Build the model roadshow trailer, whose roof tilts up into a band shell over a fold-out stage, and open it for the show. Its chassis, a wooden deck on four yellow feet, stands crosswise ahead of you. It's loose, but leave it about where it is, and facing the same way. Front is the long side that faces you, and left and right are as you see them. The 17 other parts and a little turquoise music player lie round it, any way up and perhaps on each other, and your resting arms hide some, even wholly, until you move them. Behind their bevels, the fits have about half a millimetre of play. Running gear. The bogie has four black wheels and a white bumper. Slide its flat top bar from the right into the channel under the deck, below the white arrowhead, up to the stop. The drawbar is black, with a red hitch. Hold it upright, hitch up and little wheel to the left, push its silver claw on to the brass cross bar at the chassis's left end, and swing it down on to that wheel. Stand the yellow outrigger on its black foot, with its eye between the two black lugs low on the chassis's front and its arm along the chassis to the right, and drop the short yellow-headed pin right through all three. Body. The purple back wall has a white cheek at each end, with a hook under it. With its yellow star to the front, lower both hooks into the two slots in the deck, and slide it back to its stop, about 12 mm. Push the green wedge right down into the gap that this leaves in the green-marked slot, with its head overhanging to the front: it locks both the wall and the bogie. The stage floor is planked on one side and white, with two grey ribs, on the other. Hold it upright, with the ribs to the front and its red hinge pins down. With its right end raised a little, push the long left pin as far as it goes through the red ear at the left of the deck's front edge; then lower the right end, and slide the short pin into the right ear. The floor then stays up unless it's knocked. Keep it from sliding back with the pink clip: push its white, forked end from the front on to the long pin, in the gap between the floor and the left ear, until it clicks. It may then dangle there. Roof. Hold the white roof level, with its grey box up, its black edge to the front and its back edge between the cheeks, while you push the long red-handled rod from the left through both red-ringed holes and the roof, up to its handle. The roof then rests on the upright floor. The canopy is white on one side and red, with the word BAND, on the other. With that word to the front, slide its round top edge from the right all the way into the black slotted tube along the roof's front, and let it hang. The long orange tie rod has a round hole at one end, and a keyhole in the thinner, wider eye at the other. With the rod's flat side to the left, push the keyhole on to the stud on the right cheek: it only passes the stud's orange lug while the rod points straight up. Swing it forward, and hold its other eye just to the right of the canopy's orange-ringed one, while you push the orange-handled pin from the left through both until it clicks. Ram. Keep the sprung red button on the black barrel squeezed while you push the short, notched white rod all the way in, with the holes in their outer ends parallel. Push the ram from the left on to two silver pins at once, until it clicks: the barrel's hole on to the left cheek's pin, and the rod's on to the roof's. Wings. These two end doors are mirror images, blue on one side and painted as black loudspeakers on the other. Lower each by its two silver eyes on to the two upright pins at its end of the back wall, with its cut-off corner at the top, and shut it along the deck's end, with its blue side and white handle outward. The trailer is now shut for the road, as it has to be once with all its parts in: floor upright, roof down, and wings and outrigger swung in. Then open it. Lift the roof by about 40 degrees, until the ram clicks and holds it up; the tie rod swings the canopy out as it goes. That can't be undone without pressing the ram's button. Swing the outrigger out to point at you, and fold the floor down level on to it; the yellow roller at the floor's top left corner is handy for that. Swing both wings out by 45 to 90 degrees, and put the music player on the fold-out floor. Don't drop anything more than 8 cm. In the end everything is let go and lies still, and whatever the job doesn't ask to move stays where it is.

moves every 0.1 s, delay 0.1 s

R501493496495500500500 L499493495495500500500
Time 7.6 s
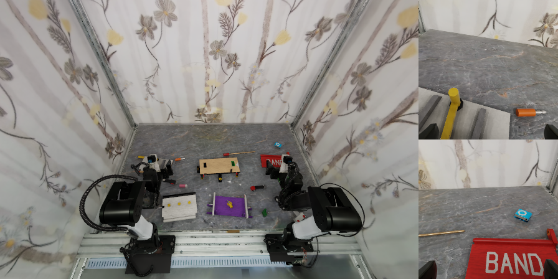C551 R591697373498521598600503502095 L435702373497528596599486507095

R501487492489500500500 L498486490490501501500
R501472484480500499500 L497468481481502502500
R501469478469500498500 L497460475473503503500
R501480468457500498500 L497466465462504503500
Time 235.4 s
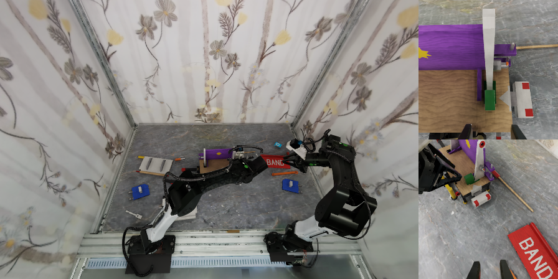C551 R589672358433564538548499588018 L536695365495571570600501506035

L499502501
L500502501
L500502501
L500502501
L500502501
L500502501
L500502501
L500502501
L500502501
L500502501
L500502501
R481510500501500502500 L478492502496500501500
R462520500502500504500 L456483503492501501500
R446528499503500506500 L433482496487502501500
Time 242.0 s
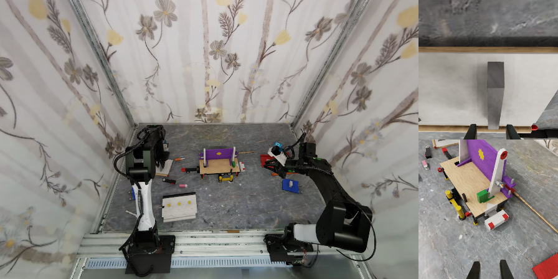C551 R569682357428557539548500588018 L431718373495596474599501485027

L503506501
L503504501
L503502501
L503502500
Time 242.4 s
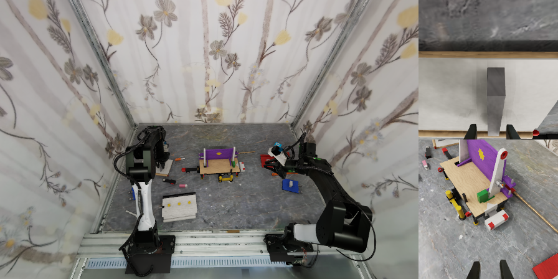C551 R569682357428557539548500588018 L431719374495596474599501485027

L503502500
L503502500
L503502500
L503502500
L503502500
L503502499
L502501500
hold
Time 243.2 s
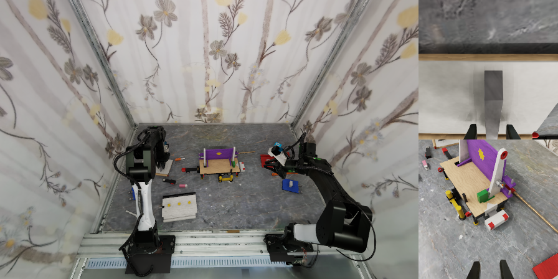C551 R569682357428557539548500588018 L431720373496596474599500485027

hold
hold
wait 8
L499499500501499500487
L498499500501499500487
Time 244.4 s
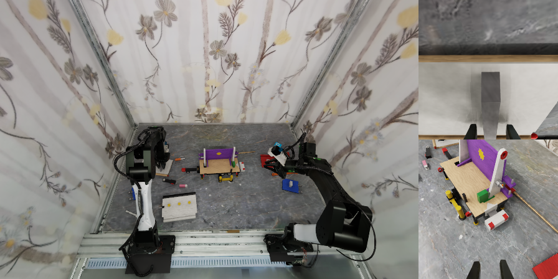C551 R569682357428557539548500588018 L431720373496597474599500485024

L498499500501499500491
L498499499
L498498499
L498498498
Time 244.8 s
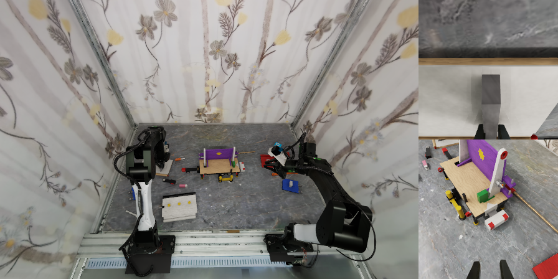C551 R569682357428557539548500588018 L432720374496597475599500485013

L498498498
L498498498
L498498498500499500488
L498499498500499500488
L498499499500499500491
L498499498499499500491
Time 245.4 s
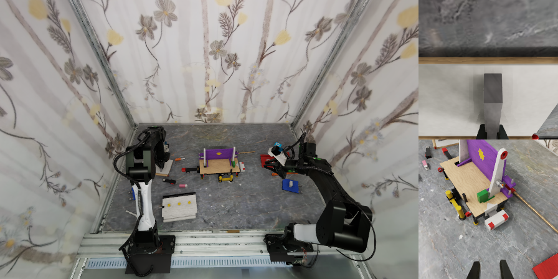C551 R569682357428557539548500588018 L432720374496597475599500485010

L498499499499499500491
L498496498
L498494498
L498484498
L498474498
L498468499
L497467499
L497475496
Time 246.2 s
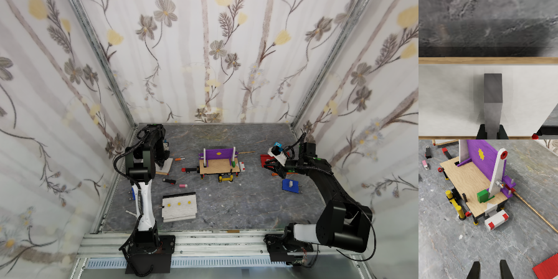C551 R569682357428557539548500588018 L432714375497597476599499485010

L497483495
L497490495
L497492497
L497492498
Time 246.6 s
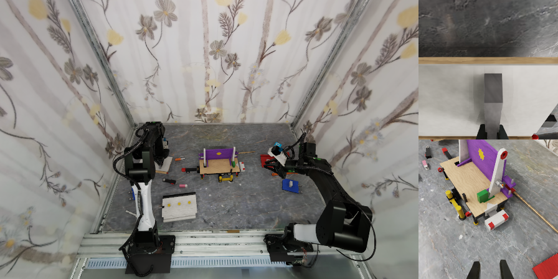C551 R569682357428557539548500588018 L432712374497597475599499485010

L497492499
L497492499
L497492499
L497492499
L497493499
L497493499
L497492499
L497492499
L497492499
L497492499
L497493499
L497493500
L497493501
L497493501
L497493501
